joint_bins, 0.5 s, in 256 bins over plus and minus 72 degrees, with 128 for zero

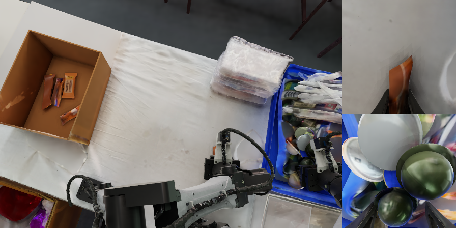R joints -48 108 71 -42 -17 -72, 289 -404 52, 34 6 -94, 42 -90 9, 68. L joints -63 112 66 -39 -25 -78, 226 -130 17, 42 11 -90, 28 -96 1, 24. Camera 150 3 775, 21 7 -97, 33 -95 0

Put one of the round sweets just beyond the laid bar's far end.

128 128 128 128 128 127 151 128 128 128 128 128 128 117
